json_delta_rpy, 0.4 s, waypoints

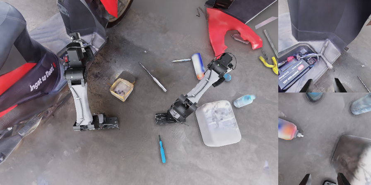R 167 -474 236, -2 -35 -94, -87 -46 19, 40. L 336 236 426, 82 1 -57, 9 -99 12, 32. Camera -164 -5 1298, 27 -2 -96, -8 -100 0

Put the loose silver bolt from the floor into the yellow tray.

{"right": {"position": {"x": 100.6, "y": 16.9, "z": -9.1}, "rotation": {"roll": 5.3, "pitch": -1.7, "yaw": 30.8}}, "left": {"position": {"x": 0.0, "y": 0.0, "z": 0.1}, "rotation": {"roll": 0.0, "pitch": -0.1, "yaw": 0.0}, "grip": 0.35}}
